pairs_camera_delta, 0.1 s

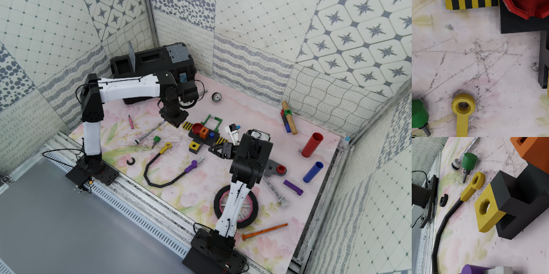R 36 56 1029, -93 -6 37, 36 14 92, 57. L -126 -53 1024, 1 51 86, 82 49 -30, 10. Camera 964, 0 -55 -84

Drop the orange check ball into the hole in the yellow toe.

R: grip=+1 | L: position x=+33 y=+22 z=-8 rotation rx=-1.4 ry=+3.4 rz=+4.9 grip=-10
